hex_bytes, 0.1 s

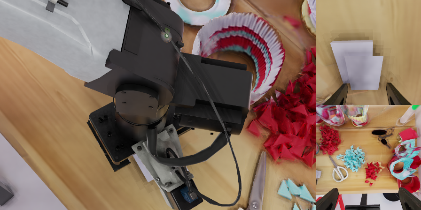R 265 320 -59, 32 90 30, 67 1 -75, 92. L -6 601 178, -2 100 0, -86 -2 -51, 60. Camera 620, 3 94 35, 100 -3 0

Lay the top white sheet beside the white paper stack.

8008008008008008000008037F780080180A7F9643
